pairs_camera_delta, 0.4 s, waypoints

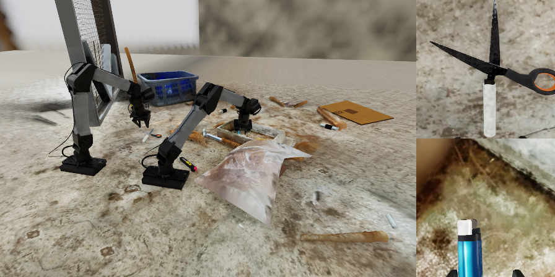R 200 -35 1292, 2 57 82, 100 3 -4, 43. L -377 -75 1255, 1 74 67, 100 5 -8, 44. Camera 612, 0 -88 -47

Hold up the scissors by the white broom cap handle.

R: position x=+0 y=-2 z=+0 rotation rx=+0.2 ry=+0.0 rz=+0.0 grip=+1 | L: position x=-3 y=-5 z=-1 rotation rx=+0.3 ry=+0.0 rz=+0.2 grip=-1
